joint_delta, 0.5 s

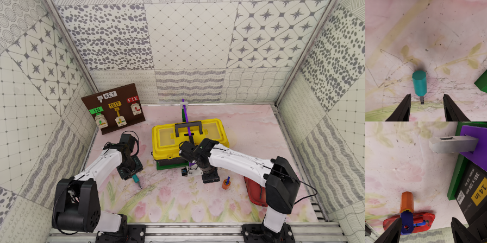R joints 54 103 85 -76 19 -41, 224 -83 118, 19 -26 -95, 98 12 17, 67. L joints -5 83 51 -54 1 -39, 242 276 60, 6 -4 -100, 56 -83 7, 44. Camera -107 29 895, 62 2 -78, 0 -100 -2

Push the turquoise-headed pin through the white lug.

R537538457433543577499 L498512511475480483499
